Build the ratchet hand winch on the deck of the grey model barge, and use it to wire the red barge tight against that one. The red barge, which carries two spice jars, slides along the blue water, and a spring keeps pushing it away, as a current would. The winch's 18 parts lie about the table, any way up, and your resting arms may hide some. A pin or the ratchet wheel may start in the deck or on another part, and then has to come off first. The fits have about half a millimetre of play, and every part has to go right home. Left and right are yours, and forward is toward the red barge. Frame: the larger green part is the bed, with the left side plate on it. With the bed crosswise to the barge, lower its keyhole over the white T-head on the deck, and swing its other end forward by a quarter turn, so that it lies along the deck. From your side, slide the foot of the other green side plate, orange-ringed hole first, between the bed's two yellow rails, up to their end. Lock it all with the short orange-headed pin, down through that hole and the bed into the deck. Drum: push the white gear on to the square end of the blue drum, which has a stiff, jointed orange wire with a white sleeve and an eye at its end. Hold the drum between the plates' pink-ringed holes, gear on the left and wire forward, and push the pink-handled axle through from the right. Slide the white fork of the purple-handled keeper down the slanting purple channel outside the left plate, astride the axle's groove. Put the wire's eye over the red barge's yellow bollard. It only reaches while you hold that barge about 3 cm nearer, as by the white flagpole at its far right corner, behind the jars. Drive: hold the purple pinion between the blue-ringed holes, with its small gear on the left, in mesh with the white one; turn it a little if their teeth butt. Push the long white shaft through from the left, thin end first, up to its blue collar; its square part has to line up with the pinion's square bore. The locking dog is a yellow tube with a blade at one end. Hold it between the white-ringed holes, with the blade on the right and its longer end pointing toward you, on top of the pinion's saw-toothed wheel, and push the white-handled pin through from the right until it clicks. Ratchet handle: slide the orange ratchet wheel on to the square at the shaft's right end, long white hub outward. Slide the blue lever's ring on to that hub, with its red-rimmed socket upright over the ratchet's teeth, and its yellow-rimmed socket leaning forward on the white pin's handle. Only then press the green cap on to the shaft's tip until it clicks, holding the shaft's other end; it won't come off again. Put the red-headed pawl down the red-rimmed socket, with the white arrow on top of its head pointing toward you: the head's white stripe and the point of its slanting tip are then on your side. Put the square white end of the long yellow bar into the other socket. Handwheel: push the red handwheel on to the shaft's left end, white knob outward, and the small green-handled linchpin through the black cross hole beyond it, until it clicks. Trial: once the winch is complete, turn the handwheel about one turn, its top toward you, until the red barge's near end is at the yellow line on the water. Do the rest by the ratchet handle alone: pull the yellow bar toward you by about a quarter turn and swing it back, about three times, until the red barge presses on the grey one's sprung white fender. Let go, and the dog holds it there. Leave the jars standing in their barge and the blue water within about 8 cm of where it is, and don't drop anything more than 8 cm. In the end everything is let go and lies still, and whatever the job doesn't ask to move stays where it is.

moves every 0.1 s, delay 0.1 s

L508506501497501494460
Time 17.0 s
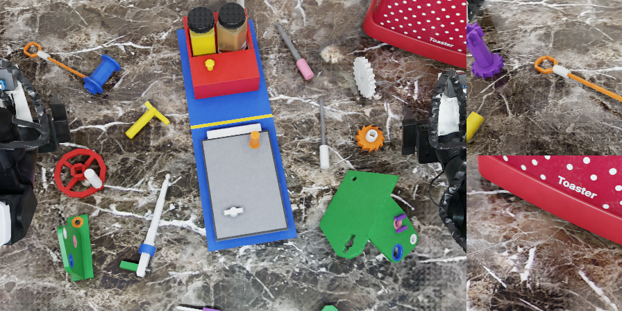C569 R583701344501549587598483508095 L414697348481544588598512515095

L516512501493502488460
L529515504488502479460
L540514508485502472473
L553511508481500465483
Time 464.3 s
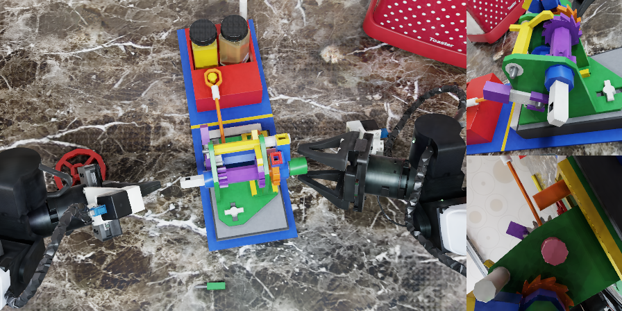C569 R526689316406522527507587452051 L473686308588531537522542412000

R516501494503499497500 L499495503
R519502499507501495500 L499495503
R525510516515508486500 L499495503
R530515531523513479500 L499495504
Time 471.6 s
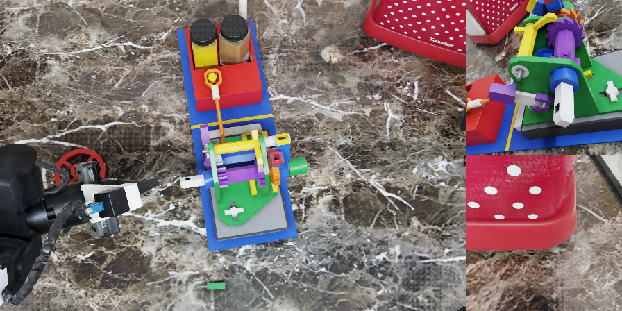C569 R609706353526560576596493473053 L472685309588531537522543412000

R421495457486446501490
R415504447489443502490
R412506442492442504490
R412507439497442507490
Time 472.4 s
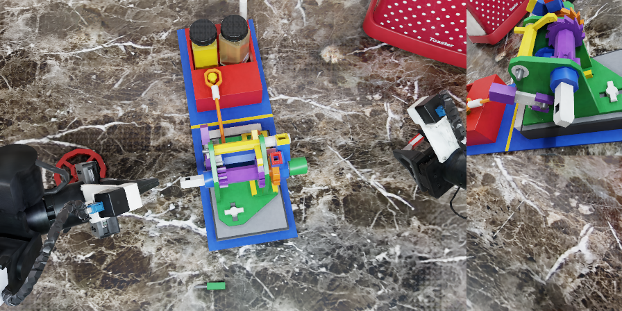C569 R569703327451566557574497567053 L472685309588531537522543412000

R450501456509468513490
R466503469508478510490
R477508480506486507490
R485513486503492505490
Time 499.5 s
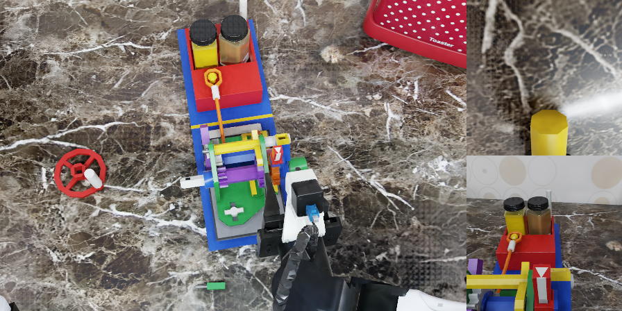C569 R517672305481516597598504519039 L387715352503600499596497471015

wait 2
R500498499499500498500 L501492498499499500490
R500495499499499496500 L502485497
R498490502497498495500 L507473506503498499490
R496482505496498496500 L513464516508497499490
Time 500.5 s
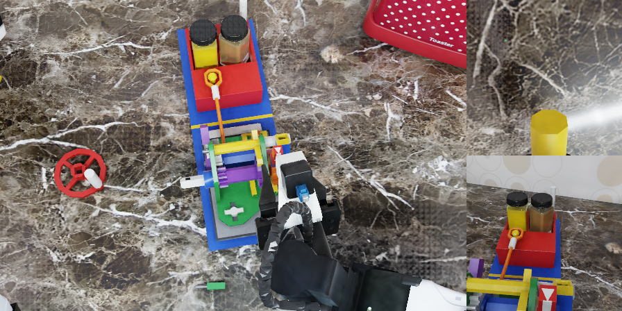C569 R515668308478526594597496523039 L397709357506599510596497474015

R499498506475489490500 L590448544541495477490
R504501501472489491500 L590446540540497474490
R509502495469489493500 L591443533537500471490
R513503491467491494500 L593440527535503470490
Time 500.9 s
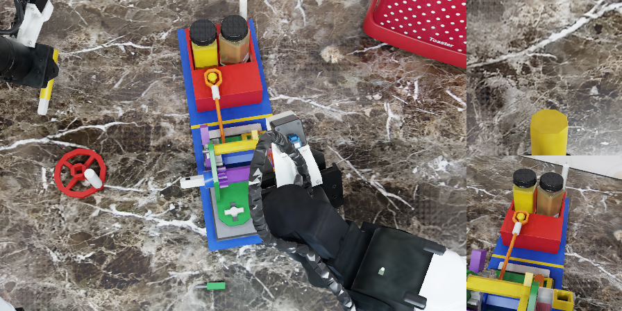C569 R515664312474548584594494532039 L425701364523590538595487473015

R515506488467492496500 L593435519533506468490
R514507486467494498500 L593432512531508466490
R513508485470495500500 L592428503528511465490
R511505486473496502500 L591425498526514464490
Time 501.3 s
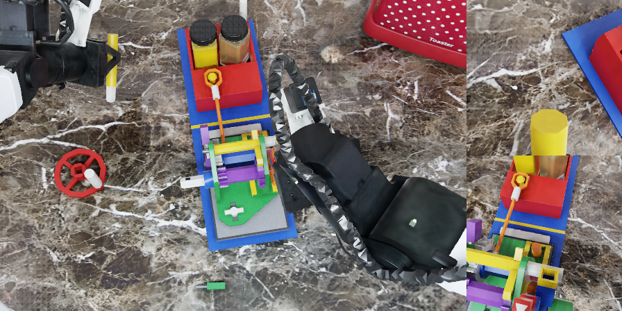C569 R520664313472570565593502537039 L454693366547570553588469464015

R508501487479498503500 L589423488523517464490
R506498489483499503500 L587421480522519464490
R503495492487499503500 L583421471519522465490
R503494496491500503500 L581420464518525465490
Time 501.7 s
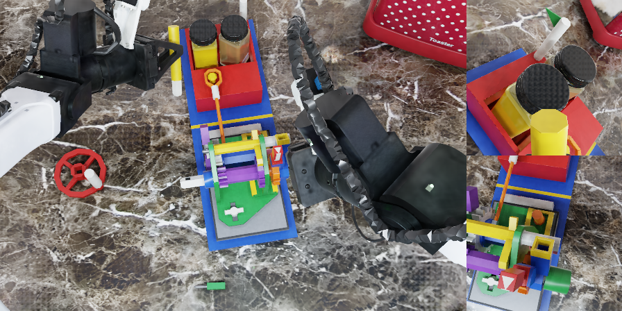C569 R524665310471582549592511537039 L481682362573545552569450447015

R501493499495501503500 L573423457516526467490
R499493500498500502500 L567430452514527470490
R498492501 L556443451512525475490
R498492503 L546453453510523478490
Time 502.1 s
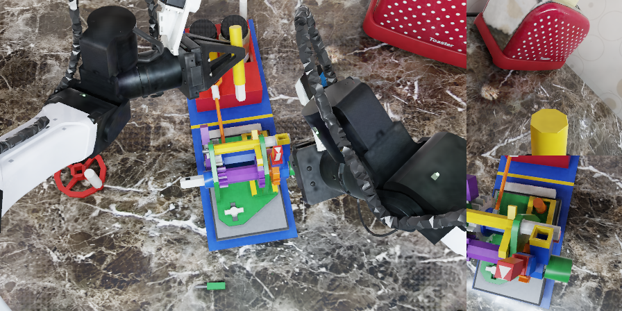C569 R524665309470585544592514536039 L505666350592518535538441429015

R498492503 L532472461508517484490
R498492503 L521486467506512488490
R499491503 L511497474505507492490
R499493503 L505502480504504495490
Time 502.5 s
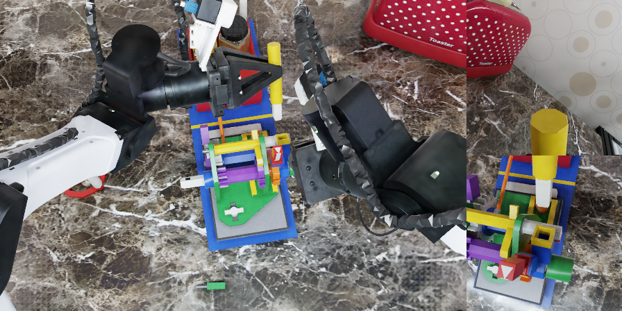C569 R524664309470585544592514536039 L516662340598506520519439423015

R500496502 L502498486505503495490
L502492491505502495490
L502487493506502495490
L502486493506502496490
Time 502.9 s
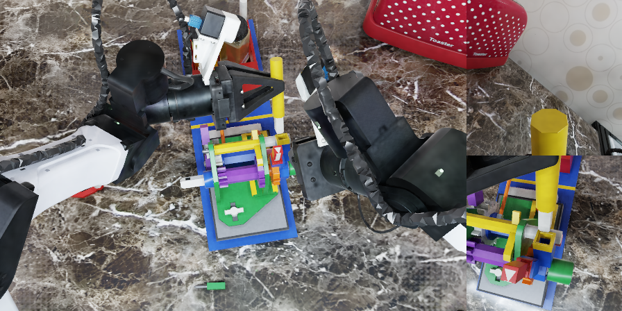C569 R524663310469584544592515536039 L517665337598505519518438424015

L502487492505502496490
L502487492505502496490
L501488493505502496490
L500489495504501497490
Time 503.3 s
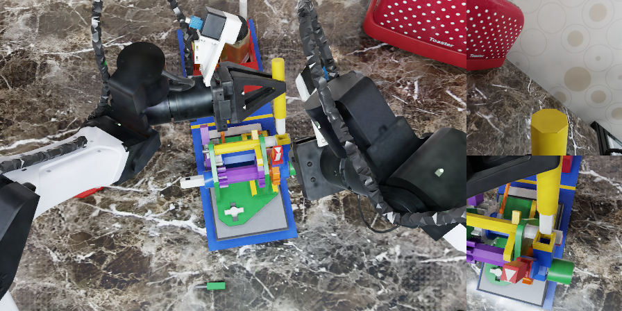C569 R524663310469584544592515536039 L517664337598504518517439423015

L499490497504500497490
L499492498
L499494499
L499494500
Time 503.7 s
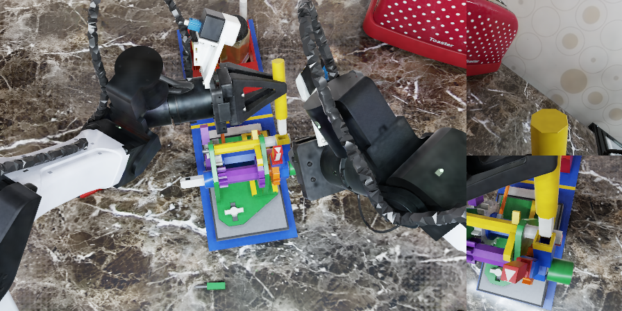C569 R524663310469584544592515536039 L517663336598501518515440421015

L499495500
L499496500
L499497500
hold
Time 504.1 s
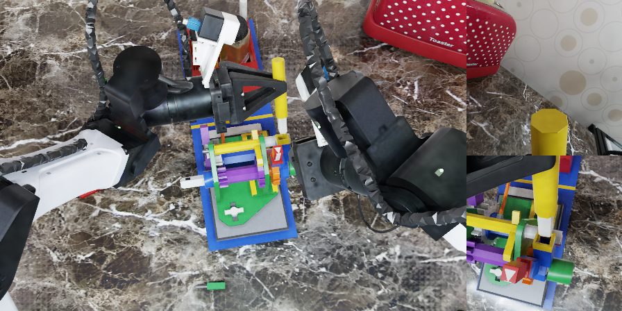C569 R524663310469584544592515536039 L517662336598500518514441420015

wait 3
L501503500498501501490
L501504499498502502490
L501505499498502502490
L501506499
L501505499
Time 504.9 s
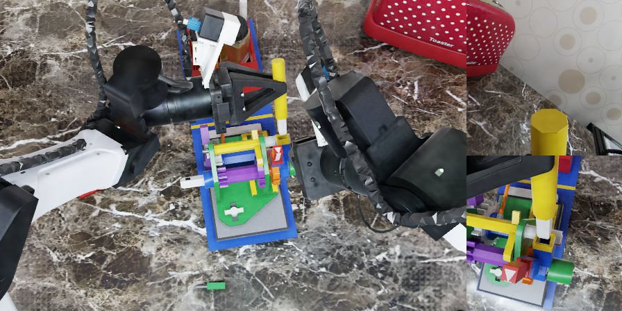C569 R524663310469584544592515536039 L517662335599501517514441421015

L501505499
L501507498
L501508498
L501510497
L502511496499500501490
L502509497
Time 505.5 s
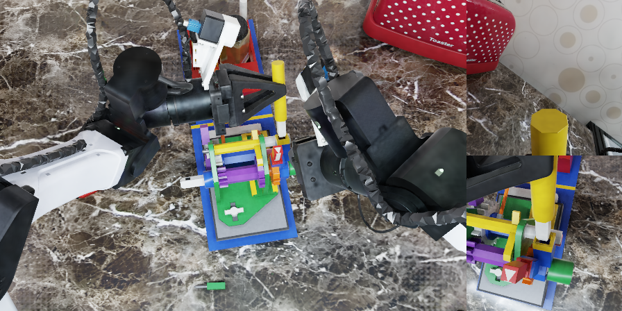C569 R524663310469584544592515536039 L517663335599501517514440421015

L502507498
L501504501
L501504501
L501504501
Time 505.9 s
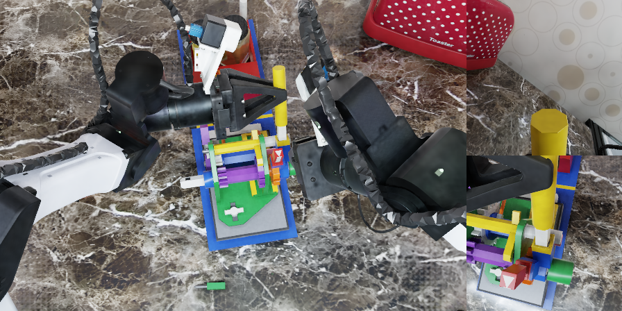C569 R524663310469584544592515536039 L517664334599502516514440421015

L501504501
L501504501
L501505501
L500505501
L500505502
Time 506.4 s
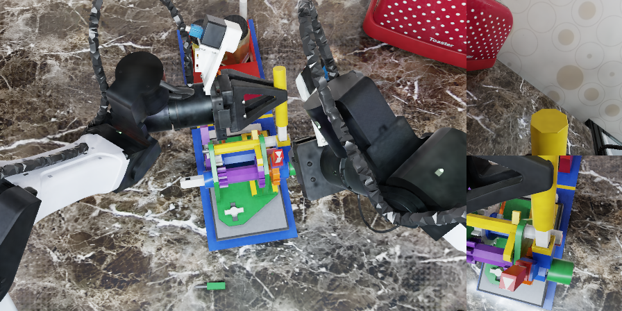C569 R524663310469584544592515536039 L518664333599501516513440421015

L500505502
L500504502
L500504502
L500503501
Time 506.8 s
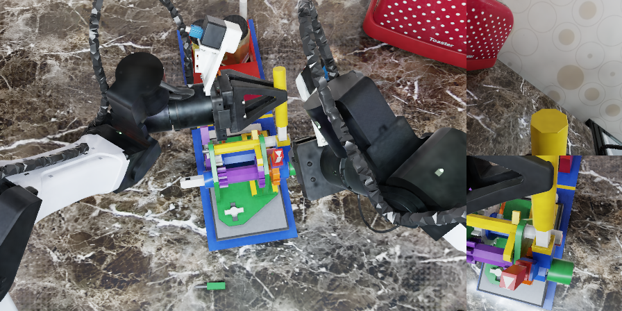C569 R524663310469584544592515536039 L518664333599501516514440421015

hold
hold
hold
L501503498501500500508
L501506495
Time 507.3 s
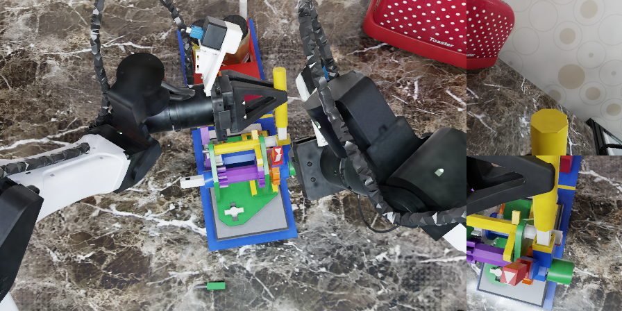C569 R524663310469584544592515536039 L518665333599502516514440421015

L502510492
L503513489501501500500
L503511490500502501500
L502509492
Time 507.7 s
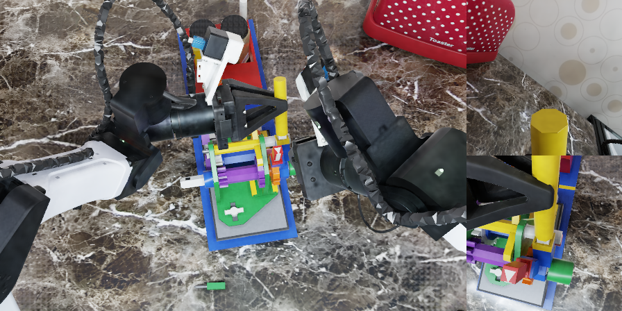C569 R524663310469584544592515536039 L518668331599502516514440421016

L502508494499502501500
L502510493498502501500
L502510493498502502500
L502510494497502502500
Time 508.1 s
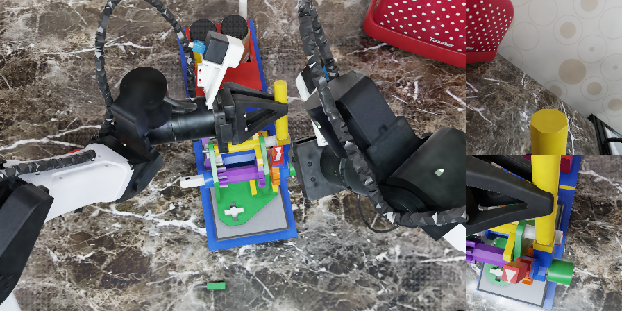C569 R524663310469584544592515536039 L518669331599502516514441420016

L502510494497502502500
L502510494497502502500
L502510494497502502500
L502510494497502502500
L502510495497502502500
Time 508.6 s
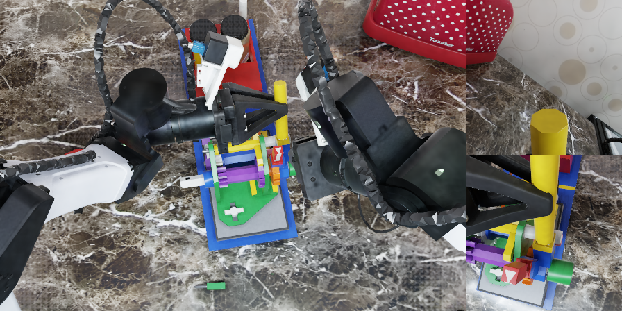C569 R524663310469584544592515536039 L518669331599501516514441420016

L502510495497502502500
L502510495496502502500
L502510495496502502500
L502510495496502502500
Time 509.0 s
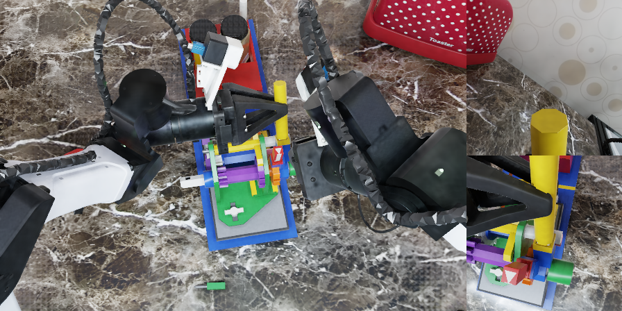C569 R524663310469584544592515536039 L518669331599501516513442420016

L502510496496502502500
L502510496496502502500
L502509496496502503500
L501509496496502503500
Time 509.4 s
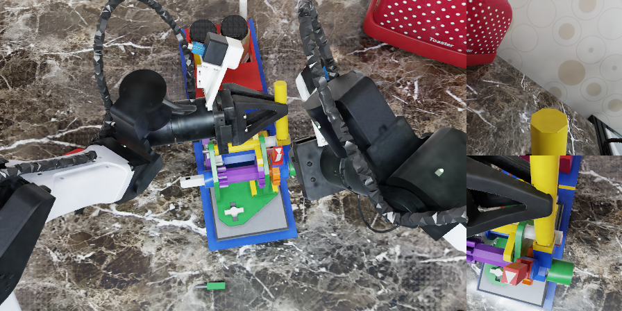C569 R524663310469584544592515536039 L518669330599501516513442420016

L501510496496501503500
L501509496497502502500
L501509496497502502500
L501508496497502502500
L501509496496502502500
L501509496496502503500
L501509496496502502500
L501508496497502502500
L501508496497502502500
L501508496497502502500
L501508496497502502500
L500504498498501501528
L500499501500500500528
L496491505503499498516
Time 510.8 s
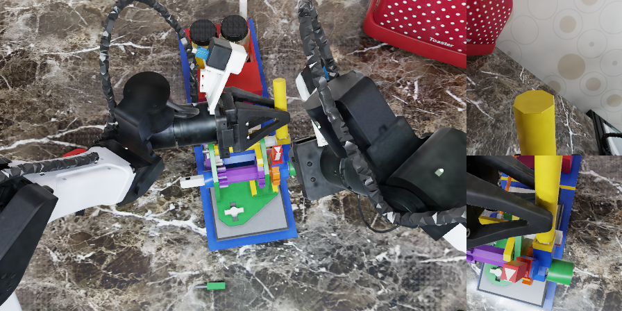C569 R524663310469584544592515536039 L519673328599505513513438422035

L491474512508497495500
L485476511507497495500
L479477510507497496500
L472479510503495498500
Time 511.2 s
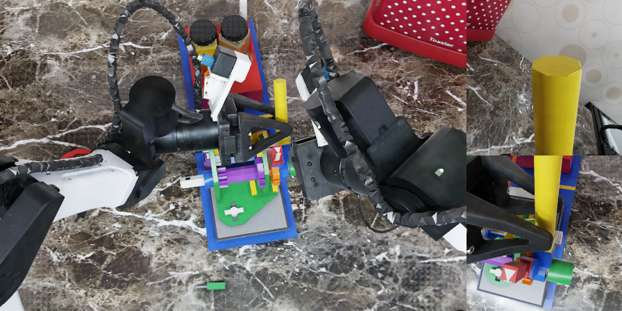C569 R524663310469584544592515536039 L519675327599506512513437423043

L468479512500494500500
L465478520494489505500
L464476530489483510500
L454481542483477515500
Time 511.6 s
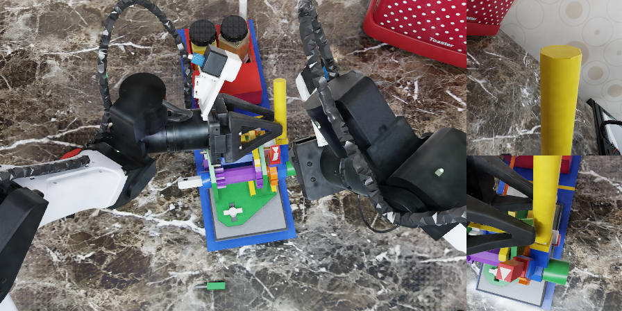C569 R524663310469584544592515536039 L515675328598512513518434427043

L450485552483472519500
L450492553484472522500
L444501551483471526500
L431508543482471530500
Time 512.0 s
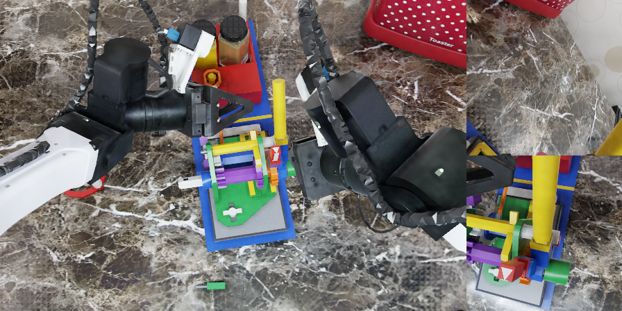C569 R524663310469584544592515536039 L502680337589538525546425453043

L425511534481473532500
L419513519479476535500
L413517508476478536500
L408514492473482538500
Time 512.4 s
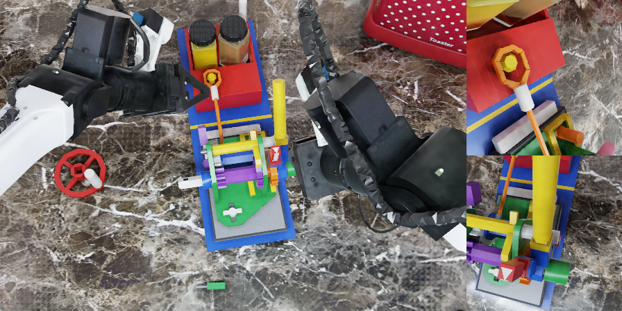C569 R524663310469584544592515536039 L483688343565571527576436485043

L405508480472484538500
L406498470472488537500
L408491464472491535500
L417490467475494530500
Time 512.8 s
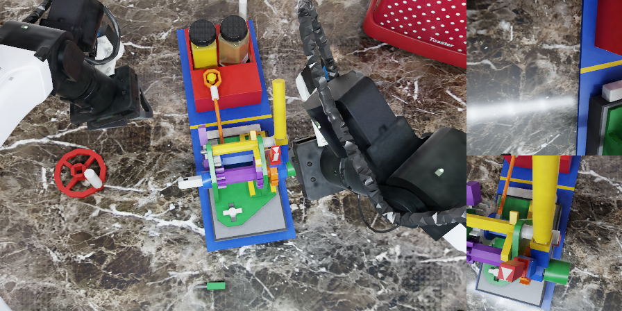C569 R524663310469584544592515536039 L459694336534594504593466512043

L426492472478496526500
L441501481484498521500
L453507491490499516500
L464507499496499512500
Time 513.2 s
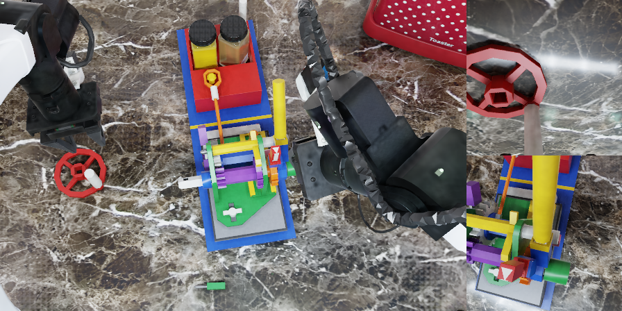C569 R524663310469584544592515536039 L442696325514596476598491520043

L471505504500498509500
L476500506503498507500
L480496509505498506500
L482493511506498505500
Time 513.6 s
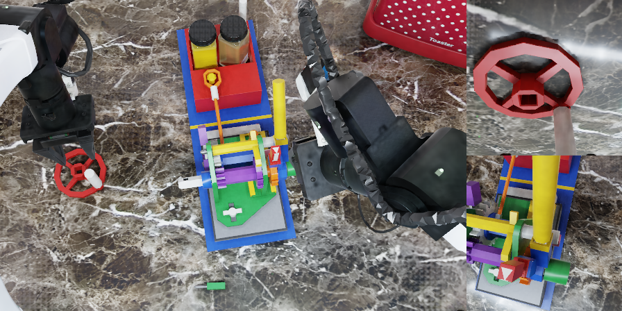C569 R524663310469584544592515536039 L438700322509595469598498520043

L483492513506498505500
L483492513506498505500
L484491513507497505500
L487491512507498504500
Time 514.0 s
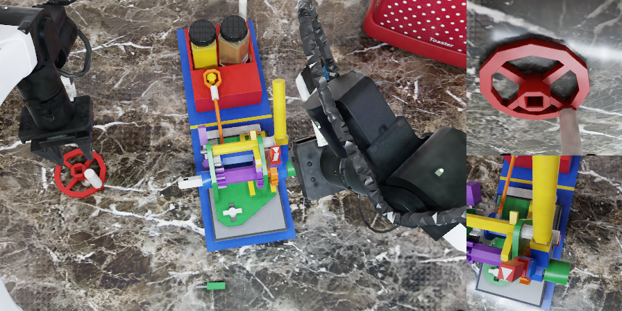C569 R524663310469584544592515536039 L436701322507595468598499520043

L492491511506499502500
L497492509505499501500
L499493506504499500500
L500495503503499500500
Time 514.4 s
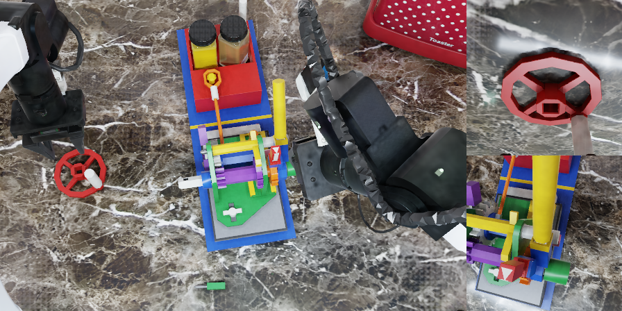C569 R524663310469584544592515536039 L433699325505596471598501521043

L500496501
L501497501
hold
hold
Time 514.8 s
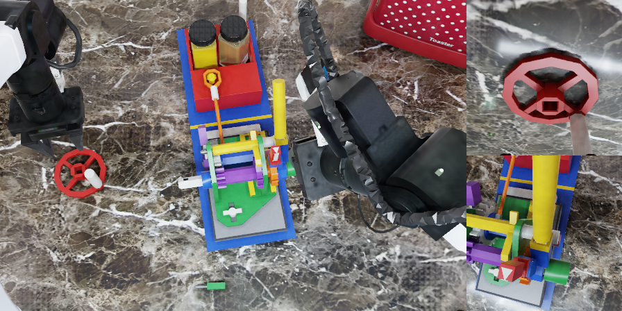C569 R524663310469584544592515536039 L433698325505596474598501521043

L500502499
L500502499
L500502499
L500502498
L500502498
L500501498
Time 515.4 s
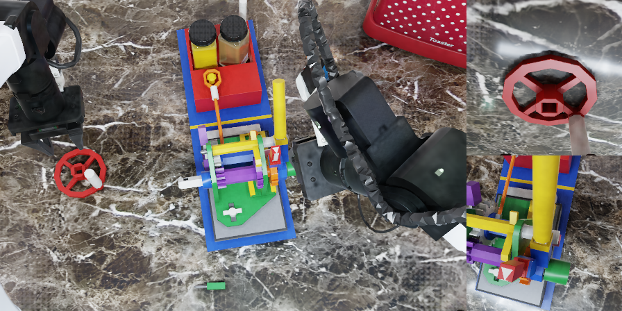C569 R524663310469584544592515536039 L433698326505597474598501521043

hold
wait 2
L502507502501500499500
L503514504503500499500
L505522502503501499500
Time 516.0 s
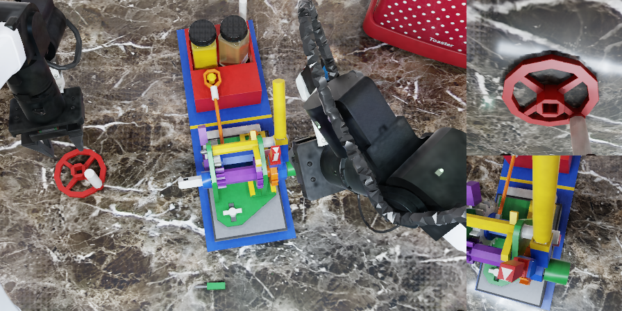C569 R524663310469584544592515536039 L433699325505596474598501521043

L507526501504501499500
L507526501503501499500
L506525501503501499500
L506520502503501499500
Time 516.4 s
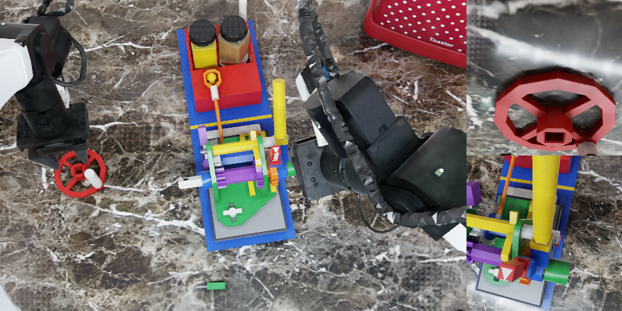C569 R524663310469584544592515536039 L433707323505596474598501522043

L506519500
L506515499
L505512499500501499500
L505507501
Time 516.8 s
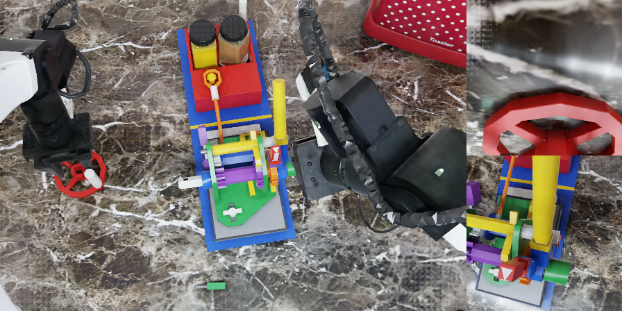C569 R524663310469584544592515536039 L434713321505597474598501522043

L505504502
L505504501
L505504500
L505503500
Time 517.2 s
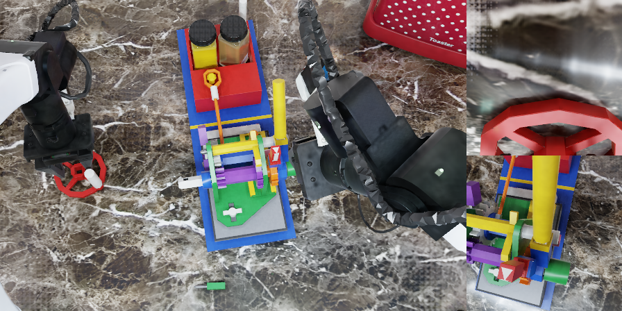C569 R524663310469584544592515536039 L434713322505597475598501522043

L505503500
L504503500
L503503500
L501503500
L501503500
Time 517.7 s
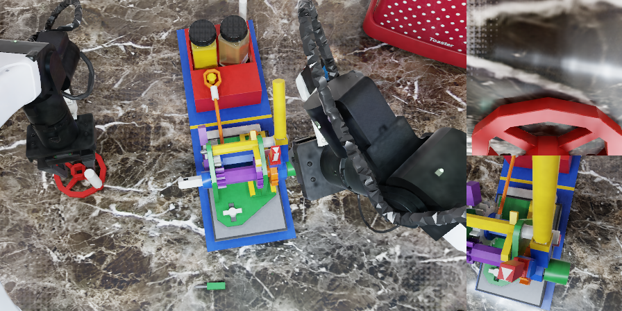C569 R524663310469584544592515536039 L435713322505597475598500521043

L500503500
hold
hold
hold
